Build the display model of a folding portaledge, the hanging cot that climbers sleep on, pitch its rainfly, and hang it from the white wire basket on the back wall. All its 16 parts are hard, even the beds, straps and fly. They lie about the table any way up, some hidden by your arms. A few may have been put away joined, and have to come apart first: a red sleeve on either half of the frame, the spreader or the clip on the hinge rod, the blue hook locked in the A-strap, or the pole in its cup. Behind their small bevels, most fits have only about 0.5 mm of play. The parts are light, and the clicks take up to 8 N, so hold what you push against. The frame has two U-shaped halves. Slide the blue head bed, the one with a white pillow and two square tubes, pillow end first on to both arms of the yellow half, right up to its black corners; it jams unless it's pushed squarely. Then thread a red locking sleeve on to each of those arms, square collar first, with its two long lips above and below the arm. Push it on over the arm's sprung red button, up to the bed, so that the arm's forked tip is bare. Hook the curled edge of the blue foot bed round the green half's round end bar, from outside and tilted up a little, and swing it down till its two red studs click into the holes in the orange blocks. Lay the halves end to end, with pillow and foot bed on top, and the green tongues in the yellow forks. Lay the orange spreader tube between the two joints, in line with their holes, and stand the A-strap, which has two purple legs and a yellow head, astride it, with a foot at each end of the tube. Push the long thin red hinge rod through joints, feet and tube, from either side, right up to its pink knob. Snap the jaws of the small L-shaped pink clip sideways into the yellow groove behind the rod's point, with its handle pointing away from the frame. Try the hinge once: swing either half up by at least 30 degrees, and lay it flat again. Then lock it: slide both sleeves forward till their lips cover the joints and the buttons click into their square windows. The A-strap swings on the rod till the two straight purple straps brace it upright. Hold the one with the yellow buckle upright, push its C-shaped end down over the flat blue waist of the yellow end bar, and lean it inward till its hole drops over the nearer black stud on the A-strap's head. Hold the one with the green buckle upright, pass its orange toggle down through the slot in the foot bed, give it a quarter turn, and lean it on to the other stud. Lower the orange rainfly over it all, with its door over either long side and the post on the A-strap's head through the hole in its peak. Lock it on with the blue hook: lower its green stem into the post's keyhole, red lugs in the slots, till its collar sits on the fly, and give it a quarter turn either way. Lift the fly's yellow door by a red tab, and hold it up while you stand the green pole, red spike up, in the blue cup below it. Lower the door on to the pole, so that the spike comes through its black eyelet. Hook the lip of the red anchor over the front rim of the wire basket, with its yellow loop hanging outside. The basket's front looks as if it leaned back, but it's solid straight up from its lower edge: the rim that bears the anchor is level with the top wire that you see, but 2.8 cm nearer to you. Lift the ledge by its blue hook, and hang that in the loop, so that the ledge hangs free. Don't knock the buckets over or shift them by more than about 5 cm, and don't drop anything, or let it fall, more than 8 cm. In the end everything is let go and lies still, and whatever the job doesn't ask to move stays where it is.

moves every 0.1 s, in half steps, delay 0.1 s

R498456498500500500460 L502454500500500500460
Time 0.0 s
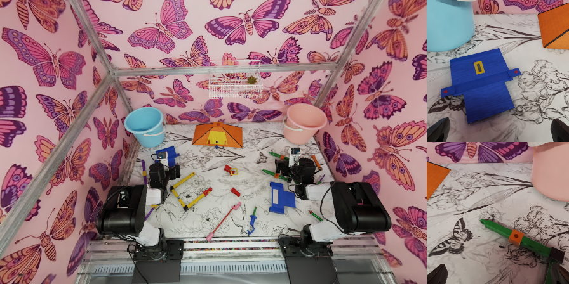C551 R590694376494544589600503505092 L438697377497544590600498504093

R497412496498500500460 L502408500500500500460
R486378478488500500460 L513372483490500500460
R477370461477502498472 L522366466478500500470
R464414425453502498481 L536412429453500498480
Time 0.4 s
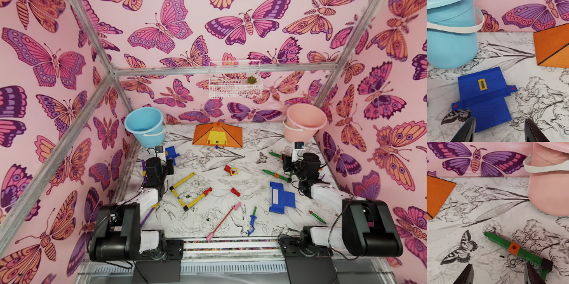C551 R590677376494541591600503506037 L439679377497539592600498504037

R462462399433504498494 L541462401431500498494
R465488384422508498500 L540490383418498498500
R468488378420510496500 L537492376417496501500
R473478373424512495500 L534480370419496502500
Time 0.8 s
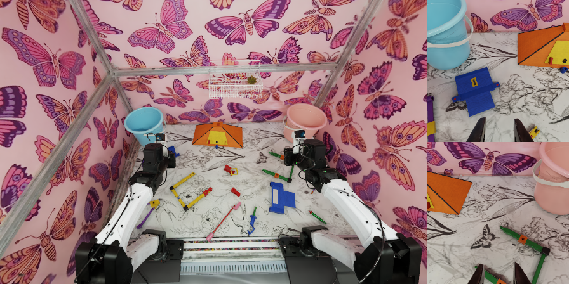C551 R581660367492557582600504508025 L448661369501555583600497501025

R477466370428512493500 L531470366423494504500
R479466370427512491500 L527466367424494506500
R481466369427512491500 L525466366424494506500
R498488397443512490500 L507488393440492507500
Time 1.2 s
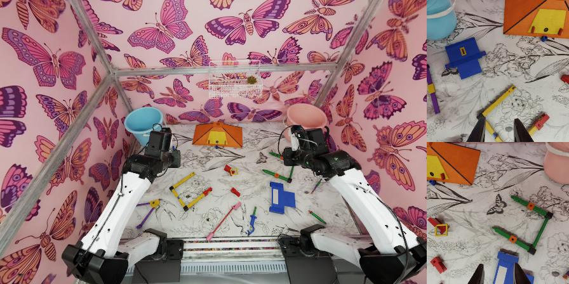C551 R572648354492577563600505507025 L457650356505577564600495499025

R515506424460512491500 L489508419457490508500
R525522449474512490500 L477524441471490509500
R519514468482508493500 L481516463481494507500
R513506481491506494500 L486506478489496506500
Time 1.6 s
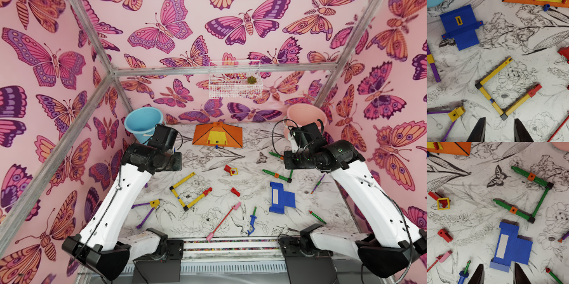C551 R572647345495588548600504503025 L458649347503587549600496501025

R510500488495504495500 L489502486493496505500
R507496493 L492500491
R504494497 L495496497
hold
